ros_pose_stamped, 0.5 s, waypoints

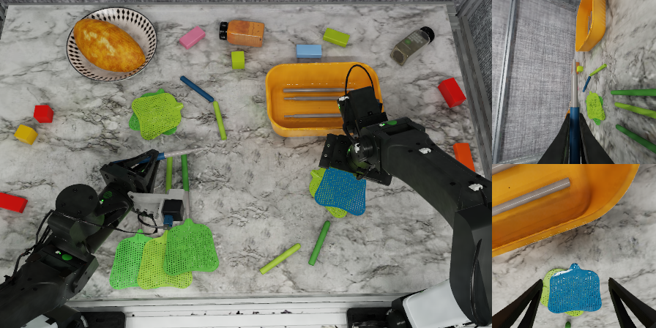R 315 -241 43, 23 -8 -97, -31 -95 1, 91. L 291 148 142, 83 -50 -24, -31 -5 -95, 12. Camera 6 -4 850, 36 -2 -93, -2 -100 2
right_pose: {position: {x: 0.3146, y: -0.2408, z: 0.0427}, orientation: {x: 0.981, y: -0.153, z: 0.119, w: 0.022}}
right_gripper: {position: 0.0908}
left_pose: {position: {x: 0.2910, y: 0.1480, z: 0.1416}, orientation: {x: -0.457, y: 0.643, z: -0.563, w: 0.247}}
left_gripper: {position: 0.0120}

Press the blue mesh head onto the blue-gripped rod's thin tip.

right_pose: {position: {x: 0.3096, y: -0.2388, z: 0.0229}, orientation: {x: 0.980, y: -0.162, z: 0.118, w: 0.010}}
right_gripper: {position: 0.0918}
left_pose: {position: {x: 0.2910, y: 0.1480, z: 0.1416}, orientation: {x: -0.458, y: 0.643, z: -0.562, w: 0.247}}
left_gripper: {position: 0.0000}
